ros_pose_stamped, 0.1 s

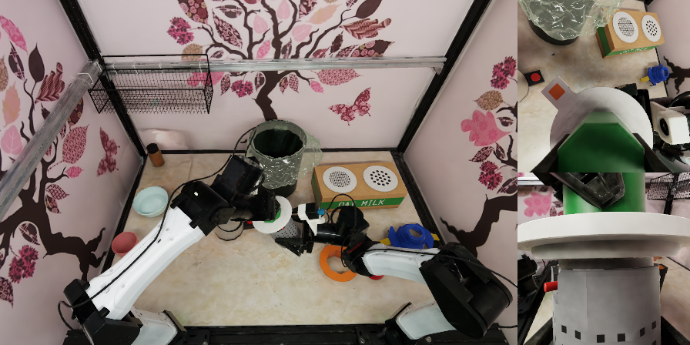R 246 0 223, 18 98 -2, 98 -18 -1, 76. L 255 40 311, 43 -50 -75, -25 -87 43, 56. Camera -132 62 905, 65 0 -76, -2 -100 -1
right_pose: {position: {x: 0.2465, y: 0.0001, z: 0.2225}, orientation: {x: -0.551, y: -0.453, z: -0.536, w: 0.452}}
right_gripper: {position: 0.0760}
left_pose: {position: {x: 0.2546, y: 0.0402, z: 0.3111}, orientation: {x: 0.933, y: -0.069, z: 0.250, w: 0.250}}
left_gripper: {position: 0.0560}

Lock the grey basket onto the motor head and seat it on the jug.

right_pose: {position: {x: 0.2465, y: 0.0001, z: 0.2225}, orientation: {x: -0.551, y: -0.453, z: -0.536, w: 0.453}}
right_gripper: {position: 0.0348}
left_pose: {position: {x: 0.2558, y: 0.0402, z: 0.3054}, orientation: {x: 0.934, y: -0.060, z: 0.251, w: 0.248}}
left_gripper: {position: 0.0147}
